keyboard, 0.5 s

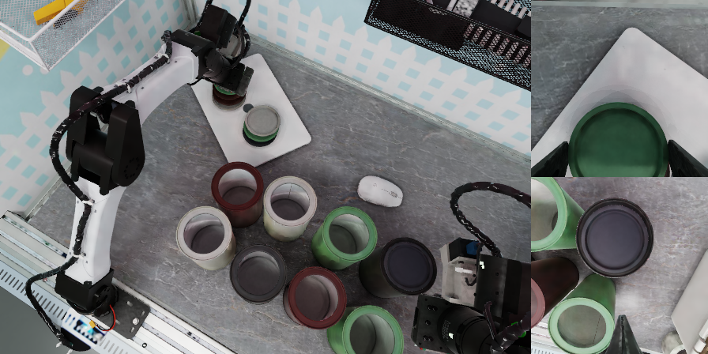R 259 552 3, 6 96 26, 98 -1 -19, 0. L -78 711 553, 21 88 43, 90 0 -43, 89. Camera 762, 1 93 37, 100 -2 0

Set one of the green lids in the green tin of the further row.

R> r2 s5 i1 L> a2 r45 s23 e1 x6
